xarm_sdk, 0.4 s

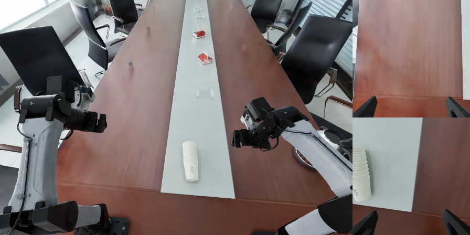R 306 -199 211, 22 12 -97, 10 -99 -9, 88. L 280 401 308, 50 3 -87, 1 -100 -3, 95. Camera -94 65 810, 66 4 -75, 8 -100 2
right.set_servo_cartesian([306.3, -199.4, 211.5, -174.5, -13.4, 4.7])
right.set_gripper_position(795)
left.set_servo_cartesian([280.0, 401.4, 307.8, -178.2, -29.7, -0.2])
left.set_gripper_position(850)

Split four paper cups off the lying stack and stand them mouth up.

right.set_servo_cartesian([319.6, -142.5, 199.6, -172.1, -12.1, 4.7])
right.set_gripper_position(791)
